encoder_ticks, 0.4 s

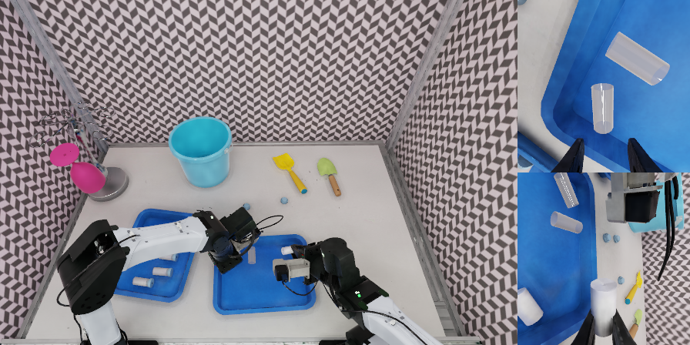R joints 28 45 14 1 -8 -75, 238 -152 107, 68 52 -51, 59 1 80, 16. L joints -52 105 70 -47 -10 6, 241 42 46, 20 -2 -98, -82 -55 -16, 41. Camera -124 -63 881, 64 1 -77, 0 -100 -1
2361,2561,2205,2059,1953,1200,16,1462,3238,2840,1516,1939,2112,41

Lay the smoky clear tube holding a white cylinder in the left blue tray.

2355,2548,2215,2090,1893,1160,13,1458,3243,2850,1529,1911,2104,42
